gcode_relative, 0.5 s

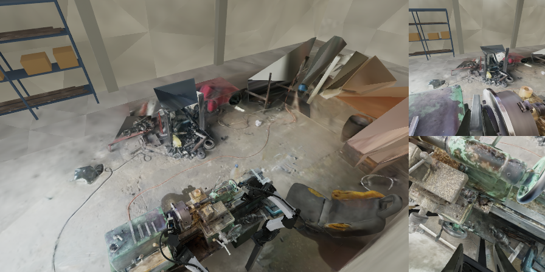R 225 -206 458, 45 30 -84, 46 -88 -7, 34. L 308 323 535, 97 -24 -3, -25 -97 -4, 11. Camera -287 427 1765, 63 -38 -68, -51 -86 0

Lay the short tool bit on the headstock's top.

T1 G91 G1 X-2.3 Y-18.2 Z-4.3 A-1.5 B1.1 C-10.2 S34.4
T2 G91 G1 X7.1 Y38.3 Z-21.3 A-1.4 B0.7 C7.4 S0.0
